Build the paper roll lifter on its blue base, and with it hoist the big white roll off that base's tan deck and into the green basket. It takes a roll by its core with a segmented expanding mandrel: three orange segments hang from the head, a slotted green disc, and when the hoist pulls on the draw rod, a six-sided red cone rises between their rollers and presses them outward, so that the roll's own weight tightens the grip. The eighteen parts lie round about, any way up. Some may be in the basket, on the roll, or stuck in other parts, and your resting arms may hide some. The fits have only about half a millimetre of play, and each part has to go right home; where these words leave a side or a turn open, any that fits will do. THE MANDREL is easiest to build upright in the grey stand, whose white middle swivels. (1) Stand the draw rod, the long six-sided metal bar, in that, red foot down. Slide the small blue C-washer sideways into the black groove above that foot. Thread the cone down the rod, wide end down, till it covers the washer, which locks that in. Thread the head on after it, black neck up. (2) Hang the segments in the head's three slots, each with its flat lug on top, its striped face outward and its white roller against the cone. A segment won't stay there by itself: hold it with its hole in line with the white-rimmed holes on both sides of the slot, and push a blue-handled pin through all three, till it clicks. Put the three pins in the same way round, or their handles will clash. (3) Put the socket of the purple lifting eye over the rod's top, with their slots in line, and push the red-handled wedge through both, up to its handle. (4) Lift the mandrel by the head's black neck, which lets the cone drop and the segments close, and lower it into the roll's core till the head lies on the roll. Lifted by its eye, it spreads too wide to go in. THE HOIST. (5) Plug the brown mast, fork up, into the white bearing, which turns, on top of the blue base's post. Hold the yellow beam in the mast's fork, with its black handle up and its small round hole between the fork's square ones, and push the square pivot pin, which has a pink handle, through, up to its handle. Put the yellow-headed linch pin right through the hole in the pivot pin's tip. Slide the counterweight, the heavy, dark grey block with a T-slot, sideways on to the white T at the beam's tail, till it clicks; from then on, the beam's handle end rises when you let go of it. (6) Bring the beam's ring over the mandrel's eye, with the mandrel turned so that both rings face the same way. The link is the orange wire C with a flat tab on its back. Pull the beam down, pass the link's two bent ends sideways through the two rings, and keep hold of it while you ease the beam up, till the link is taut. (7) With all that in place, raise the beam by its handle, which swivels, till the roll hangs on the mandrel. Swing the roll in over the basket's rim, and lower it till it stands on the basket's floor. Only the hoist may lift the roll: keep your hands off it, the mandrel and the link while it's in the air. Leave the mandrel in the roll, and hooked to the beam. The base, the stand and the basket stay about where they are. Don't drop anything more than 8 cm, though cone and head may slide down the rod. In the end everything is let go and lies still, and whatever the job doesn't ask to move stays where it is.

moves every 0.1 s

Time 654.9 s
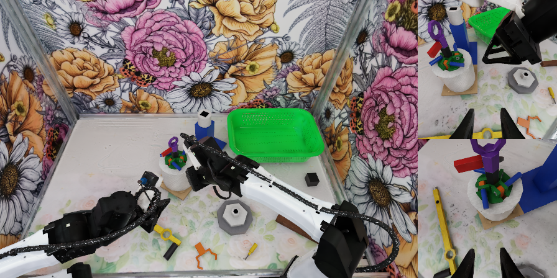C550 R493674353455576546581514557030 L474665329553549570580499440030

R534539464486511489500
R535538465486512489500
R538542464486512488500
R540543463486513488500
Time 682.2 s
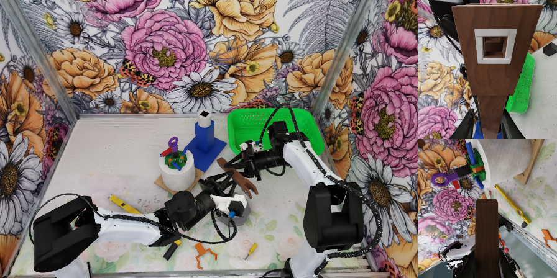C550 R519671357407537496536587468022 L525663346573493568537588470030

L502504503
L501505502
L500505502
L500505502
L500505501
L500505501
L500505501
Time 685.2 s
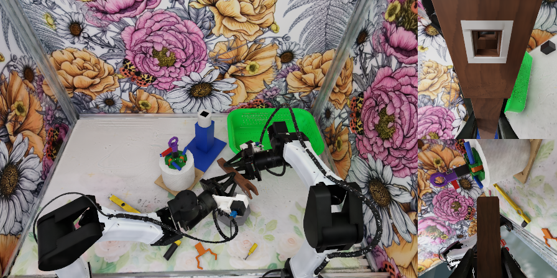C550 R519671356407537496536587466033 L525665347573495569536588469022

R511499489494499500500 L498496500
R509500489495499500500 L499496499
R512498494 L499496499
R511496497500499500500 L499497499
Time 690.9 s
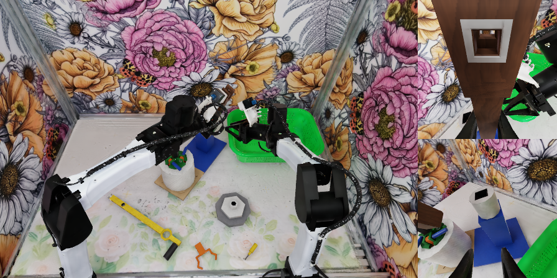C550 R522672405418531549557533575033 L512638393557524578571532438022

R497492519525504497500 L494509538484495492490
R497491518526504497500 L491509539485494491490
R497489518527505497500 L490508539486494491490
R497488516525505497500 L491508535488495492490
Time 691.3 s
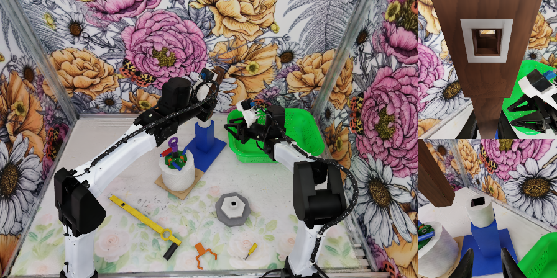C550 R521672409419523555558517579033 L507633405554526580579516441022

R496490512525504498500 L490504535491495491490
R496494508524504498500 L489502534493496490490
R497496506519504499500 L494506526495497493490
R497498504516503499500 L494504524498498493490
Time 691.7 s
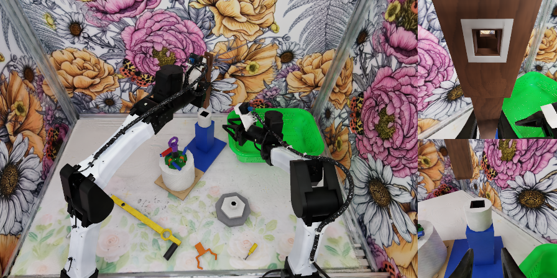C550 R520673410420516557559505581033 L502629413551523583584506446022

R498497504514503499500 L496502521500498493490
R499498503512503499500 L499501519502499494490
R499498503509503500500 L500509516501500497490
R499498503507503500500 L502516513500501499490
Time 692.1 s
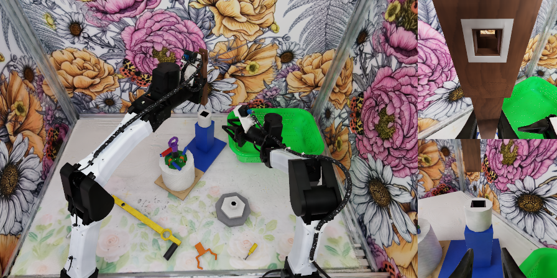C550 R520674410420513558558498581033 L500628416550521584586501449022

R499497503506503500500 L505521510499501501490
R499498503505504500500 L505526509498501502490
R499499503505504500500 L505527508497501502490
R499499503505503500500 L505524508498501502490
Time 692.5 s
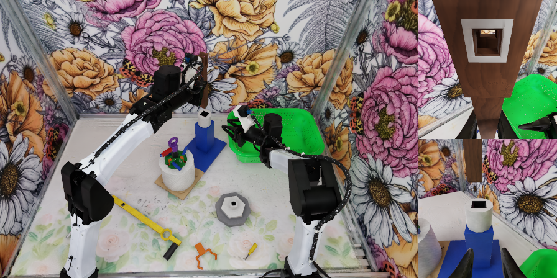C550 R520673410420512558558497581033 L500632417550523584586500449022

R500499503505503500500 L504521507498501502490
R500499503504503500500 L504520507
R500499503504503500500 L504521506
R500497502503502500500 L504518506
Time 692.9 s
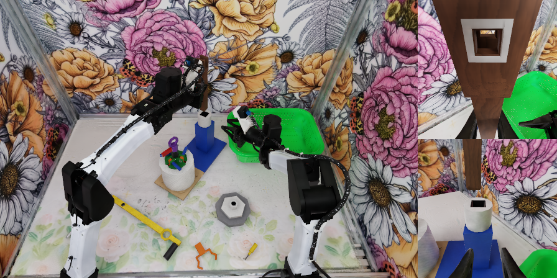C550 R519674410420511560559495580033 L500635417549526583586500449022

R500497502 L503513506
R501498501 L503505505
L503504505
L503505505
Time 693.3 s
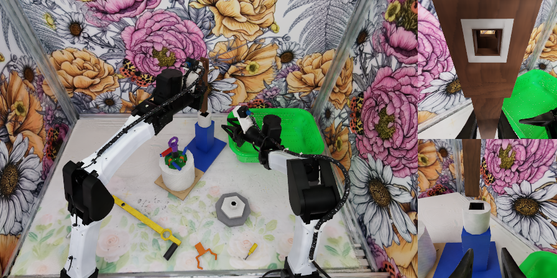C550 R520673411421510561560493580033 L500636417549526583586500449022

L503505505
L503506505
L502507504
L501508504
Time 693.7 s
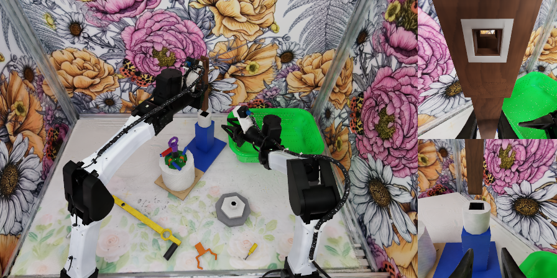C550 R520673411421510561560493580033 L500635417550524583586500448022

L501509504
L501509503
L501507502
L501504501
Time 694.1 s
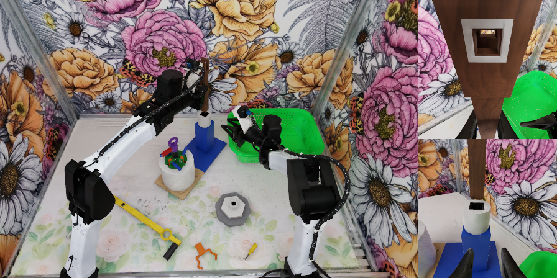C550 R520673411421510561560493580033 L501637418550525583586500448022

hold
hold
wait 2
L500500499
L500501499501500499490
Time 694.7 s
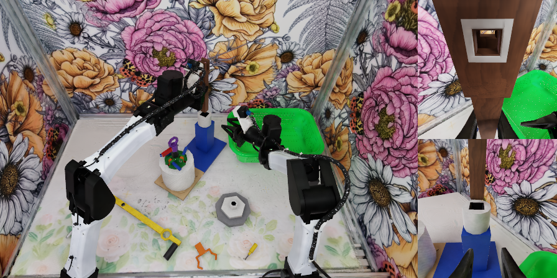C550 R520673411421510561560493580033 L501638418550525583585500448022

L500502500
L500502499
L499498498
L499497498502500499490
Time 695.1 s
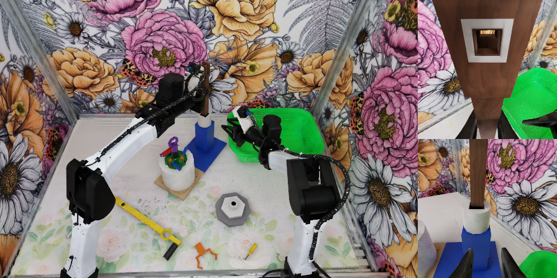C550 R520673411421510561560494580033 L501642419550527582585501448022

L499495498
L498490497
L498487497502500498490
L498488497
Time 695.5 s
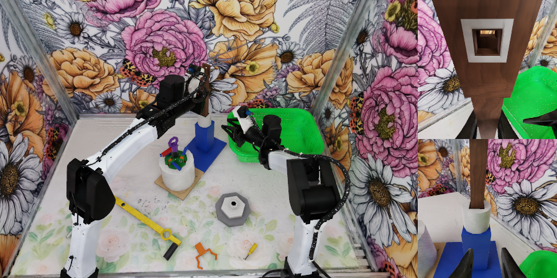C550 R520673411421511561560494580033 L501643419550527582585501448022

L498488497
L498488497
L498488497
L498488497
L498489497
L498489497
L498489497
L498490498
L499491498
L499495499
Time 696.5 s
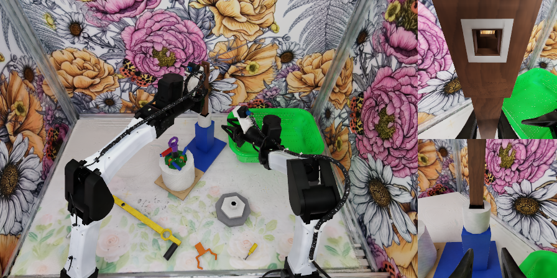C550 R520673411421511561560494580033 L501640418550525583585501448022

hold
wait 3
L501501500
L501501500501501499490
L500501501
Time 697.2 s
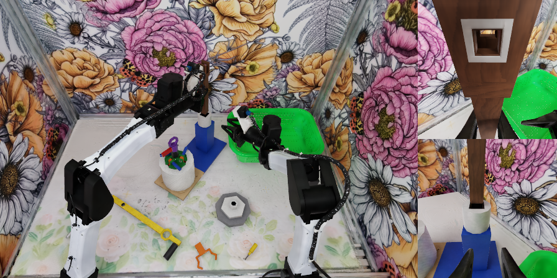C550 R520674411421511561560494580033 L501640418551525583585500448022

L500503501
L499505501500500501490
L500506500
L500505499
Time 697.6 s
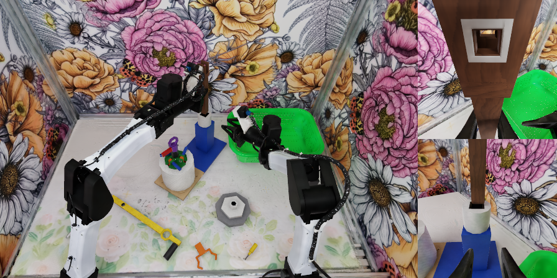C550 R520674411421511561560494580033 L500640419551524583585500448022

L500505499
L500503499
hold
hold
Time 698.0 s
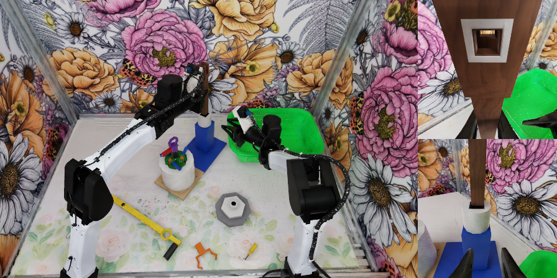C550 R520674411421511561560494580033 L500641419551525583585500447022

L500504499498500501490
L499506499497500502490
L501504498497500502490
L503501496497500502490
L503494496499500501490
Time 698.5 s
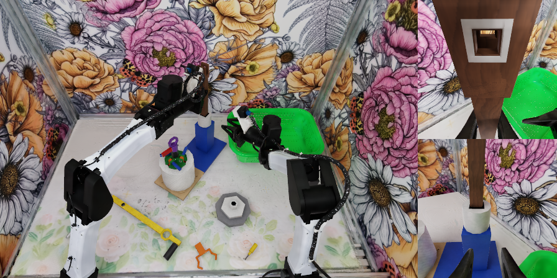C550 R520674411421511561560494580033 L500642418551526582585500447022

L503486497501500500490
L501485499
L502489499
L501496499
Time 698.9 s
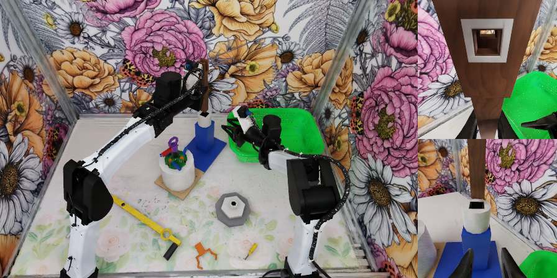C550 R520674411421511561560494580033 L500638418551523583585500448022

L502501499
L502500499
L502497500500500500490
L503500500
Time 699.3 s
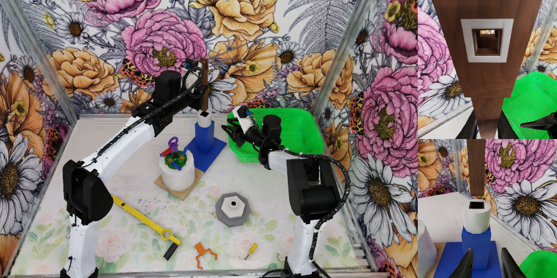C550 R520674411421511561560494580033 L500636418551523583585500448022

L503505501
L503508501499500501490
L502511501
L502514500498500502490
L502513500
L502508500
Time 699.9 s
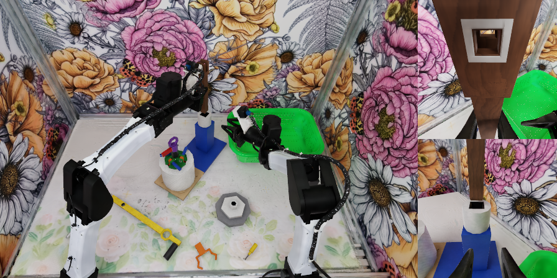C550 R520674411421511561560494580033 L500638418551524583585500448022

L502506500
L502506500
L502506500
L502506500
L502506500
L502506500
L502505500
L502504500
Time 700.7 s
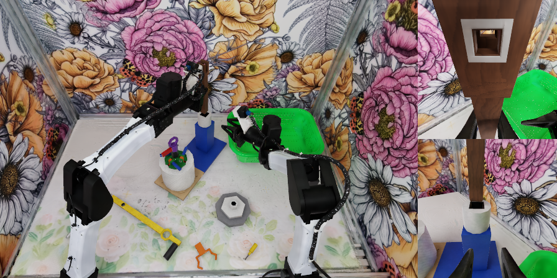C550 R520674411421511561560494580033 L500639418551525582585500447022

L502503500
L502504500
L502503500
L501503500
L501503501
L500502501
L500502501
L500502501
L500502501
L500502501
L500502501
L500502501
L500502501
L500502501
L500502501
L500502501
L500502501
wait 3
L500501500
L499502502
L497503503
L497503503
L498503502
L499503502
L499503502
L499503502
L499503502
L499503501
L499502501
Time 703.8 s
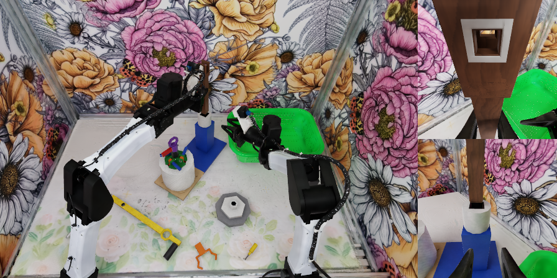C550 R520674411421511561560494580033 L501639418551525582585501447022

L499503501
L499501501
hold
hold
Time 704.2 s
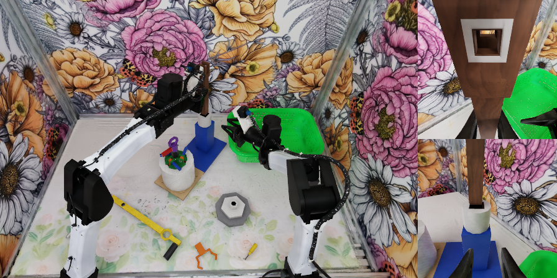C550 R520674411421511561560494580033 L501640418551525582585501447022

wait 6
L502500500
L504500499501500499490
L504502499
L503504498500500500490
L503502498
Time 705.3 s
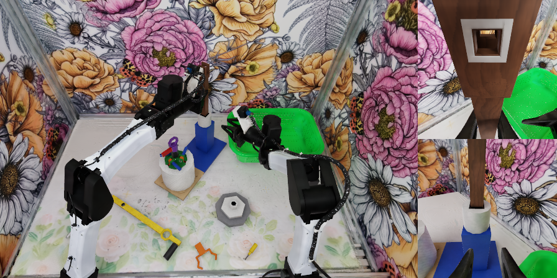C550 R520674411421511561560494580033 L501642418551525582585501447022

L503499498
L503497497
L502497498
L502497498
L502497498
L502497498
L501497498
L501497498
L501497499
L501498499
L501498499
L501498499
L501498499
L501498499
L500498499
L500498499
L500498500
L500498500
L500498499
L500498500
L500498500
L499498500
L499498500
L499498500
L498498501
L496498502500499499490
L496498502
L496499502
L496497502501499499490
L496495502502499498490
L496499502
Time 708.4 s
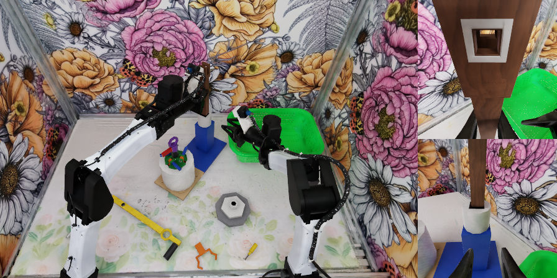C550 R520674411421511561560494580033 L501641418551524583585501447022

L496504502500499499490
L495507501
L495508500
L495509500498499500490
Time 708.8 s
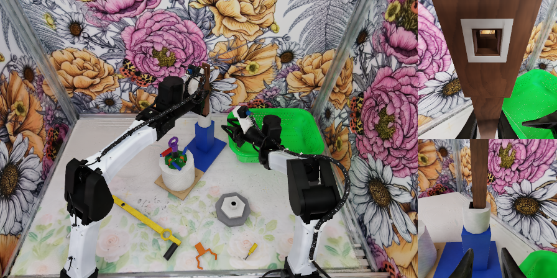C550 R520674411421511561560494580033 L501642419551523583585501447022

L495508499
L494508499497499501490
L494508499497499501490
L494508499497499501490
L494508499497499501490
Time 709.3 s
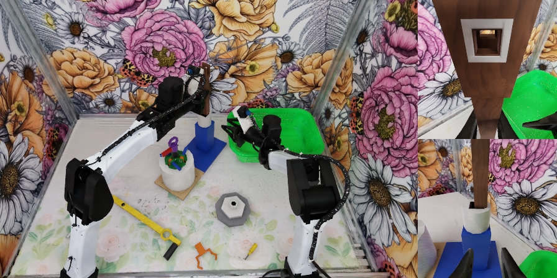C550 R520674411421511561560494580033 L501642419551522583585501447022

L494508499497499501490
L495507498497500501490
L497507497497500502490
L497507498496500502490
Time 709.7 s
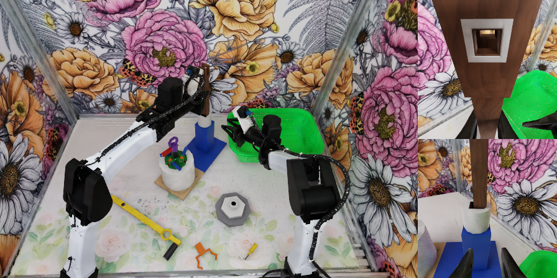C550 R520674411421511561560494580033 L501642418551522583585500447022

L498507499497500502490
L498507499497500502490
L498507499497500502490
L499507499497500501490
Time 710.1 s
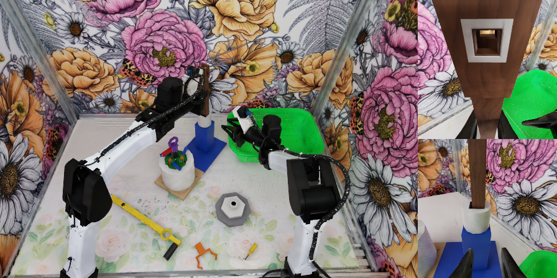C550 R520674411421511561560494580033 L501642418551523583585500448022

L499507500
L500503501
L500503501
L500503501
L501505501499501501490
L501505501
L501506501498501502490
L501507501
L500506502
L501507501
L502507501
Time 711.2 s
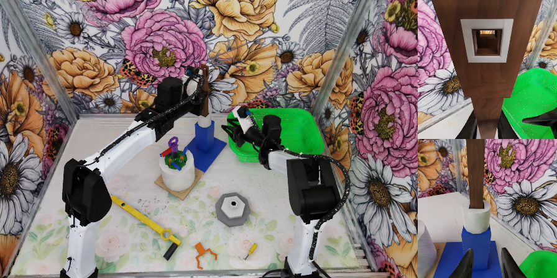C550 R520674411421511561560494580033 L500643418551524583585500448022

L503507500
L504506499
L504506499498501502490
L505506498498501502490
L504506499498501502490
L504506499
L502505500
L501506500
L500505501498500502490
L499506502
L499506502498499502490
L498506503
L498506503
L499506502
L500506502
L502506501498500502490
L502506501
L502506501
L502507501
L502507501
L502507501
L502507501
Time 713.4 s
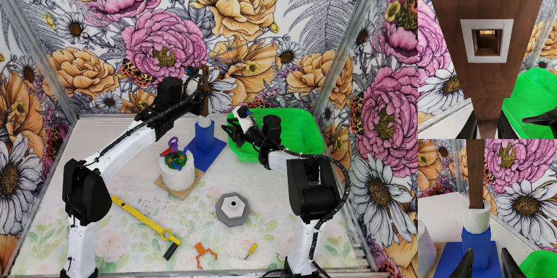C550 R520674411421511561560494580033 L500643418551525582585500447022

L501507501
L502506501
L502506500
L502507500
L503506500
L503506500
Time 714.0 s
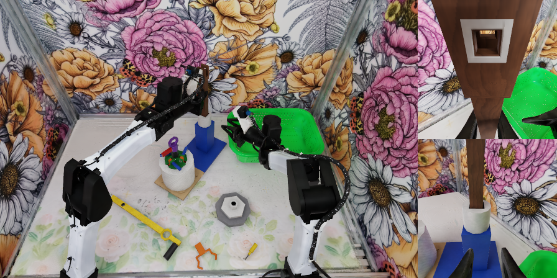C550 R520674411421511561560494580033 L500643418551525582585500447022

L501507501
L500507502
L501507501
L504507500
L506507498499501502490
L506507498
L506507498499502502490
L506506497
L505506498
L504506498
L502506499499500502490
L500505500
L498506502
L497506503499499502490
L497506503
L498506502
L499506502
L499507502
L501506500
L504506499499501502490
L503506499
L503506499
L503506499
L502506500
L502506500
L501506500
L502506500
L502506500
L500506499498500502490
L498505498497500502490
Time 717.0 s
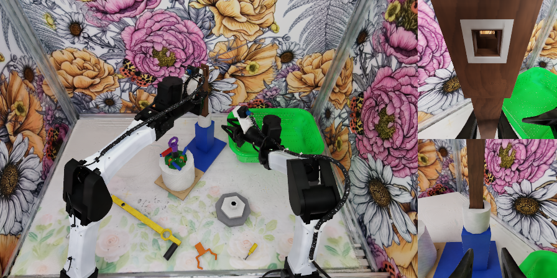C550 R520674411421511561560494580033 L500643418551525582585500448022

L499504498497500502490
L500503498497500502490
L500501498497500502490
L499500498498500502490
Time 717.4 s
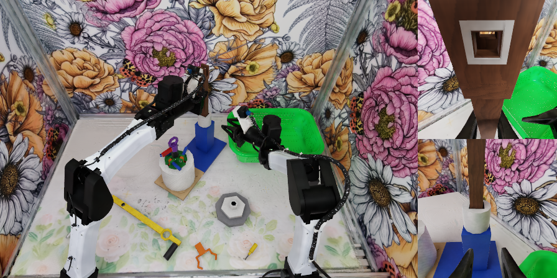C550 R520674411421511561560494580033 L500643418551527582585500448022

L499498498
L500496498
L500493498500500501490
L501491499501500500490
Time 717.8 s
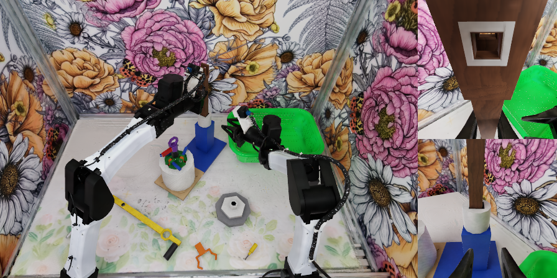C550 R520674411421511561560494580033 L500642418550528582585500448022

L501488500502500499490
L501486501503500499490
L502486502505500498490
L503486503506500497490
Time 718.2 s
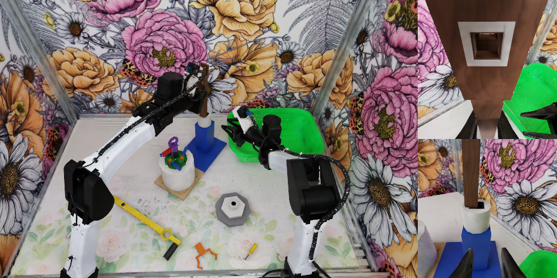C550 R520674411421511561560494580033 L500642417550532581585500448022

L503486504506500497490
L503486504506500497490
L503486504506500497490
L503486504506500497490
L504486504506500497490
L503486504506500497490
L503486504506500497490
L503486503506500497490
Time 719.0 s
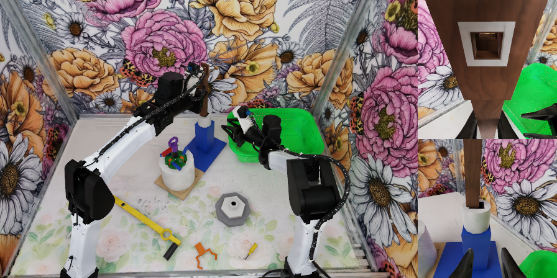C550 R520674411421511561560494580033 L500642418550531581585500447022

L502487502505500497490
L502487501504500497490
L501490500503500497490
L501493499
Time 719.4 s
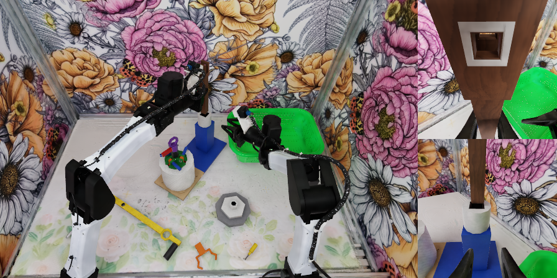C550 R520674411421511561560494580033 L500639418550527582585501448022

L501495499
L500498498
L500499498
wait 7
L499506498497500502490
L499512497495500503490
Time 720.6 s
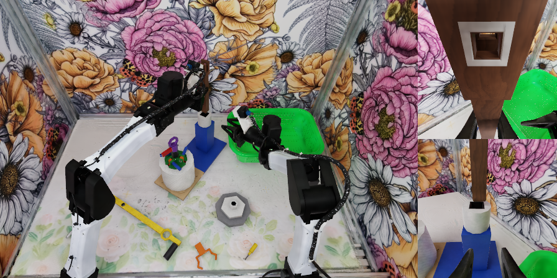C550 R520674411421511561560494580033 L501639418551526582585500448022

L497505498496500503490
L495495499499500501490
L496492500
L496493500
